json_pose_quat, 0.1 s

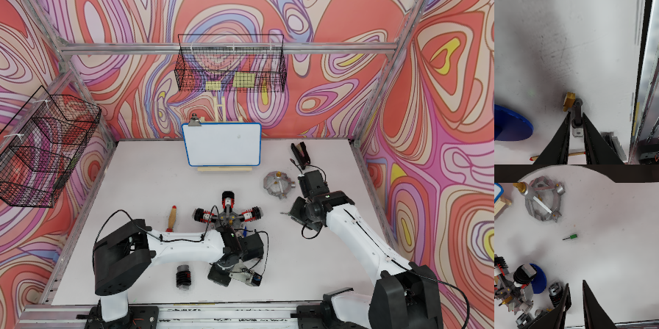R 270 -233 127, 35 11 -93, -45 -85 -27, 16. L 130 20 26, 5 13 -99, -94 34 0, 16. Camera -124 -58 881, 64 0 -77, -1 -100 0
{"right": {"position": [0.270, -0.233, 0.127], "rotation": [0.099, -0.949, 0.252, -0.160], "gripper": 0.016}, "left": {"position": [0.130, 0.020, 0.026], "rotation": [0.058, -0.571, 0.818, 0.041], "gripper": 0.016}}

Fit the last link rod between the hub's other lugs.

{"right": {"gripper": 0.015}, "left": {"position": [0.128, 0.023, 0.018], "rotation": [0.059, -0.578, 0.813, 0.040]}}
